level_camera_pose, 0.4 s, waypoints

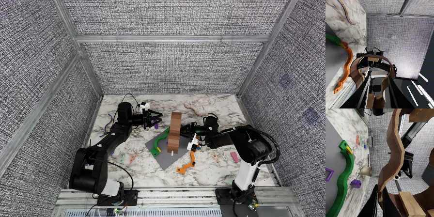R 85 721 425, -100 3 -4, -2 -100 -4, 8. L -18 621 454, 98 9 20, 8 -99 7, 37. Camera 880, 0 77 64, 100 0 0
R521680356400503496498400496008 L496655363598509520508401507037

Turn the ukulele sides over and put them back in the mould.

R522683356400503498497400499000 L499648360600502509502400500038
